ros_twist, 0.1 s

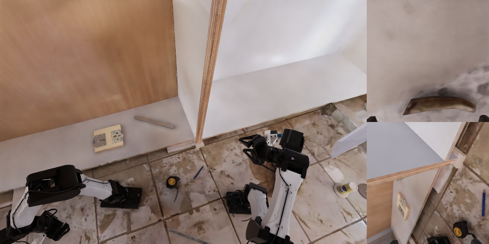R 166 -241 292, 56 56 -61, -43 -43 -79, 60. L -145 557 25, 3 -3 -100, 39 92 -2, 85. Camera -184 4 992, 54 1 -84, 4 -100 1

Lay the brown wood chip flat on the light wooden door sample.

right_twist: {linear: {x: 0.000, y: 0.000, z: 0.000}, angular: {x: 0.00, y: 0.00, z: 0.00}}
right_gripper: {position: 0.060}
left_twist: {linear: {x: -0.001, y: 0.001, z: -0.030}, angular: {x: 0.00, y: 0.00, z: 0.00}}
left_gripper: {position: 0.086}
